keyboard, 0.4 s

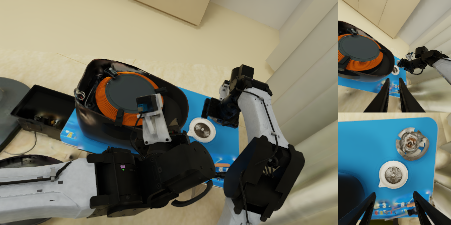R 326 592 448, 6 96 27, 98 0 -20, 76. L 116 407 274, 25 31 91, 82 -56 -3, 22. Camera 700, 21 78 59, 96 -26 0

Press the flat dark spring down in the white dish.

R> x1
